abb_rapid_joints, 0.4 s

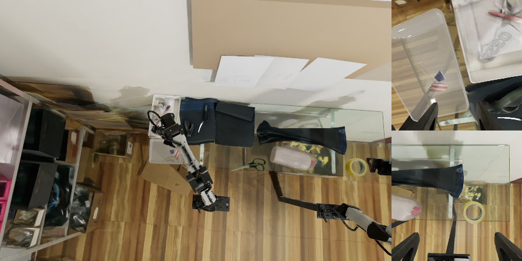R joints -13 76 98 -85 -7 -12, 268 -392 317, 47 2 -88, 2 -100 -1, 94. L joints 32 116 102 -72 -10 -42, 328 592 130, -2 19 -98, 96 -26 -7, 48. Camera 124 442 1499, 19 2 -98, 7 -100 0
T_ROB_R: MoveAbsJ [-13.2,76.1,97.7,-84.7,-7.1,-12.4], vmax, fine, tool0;
T_ROB_R: g_MoveTo 94.0;
T_ROB_L: MoveAbsJ [32.5,115.6,102.5,-71.9,-9.7,-41.5], vmax, fine, tool0;
T_ROB_L: g_MoveTo 47.6;

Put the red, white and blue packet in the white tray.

T_ROB_L: MoveAbsJ [34.9,106.2,92.0,-70.0,-10.3,-56.3], vmax, fine, tool0;
T_ROB_L: g_MoveTo 42.6;
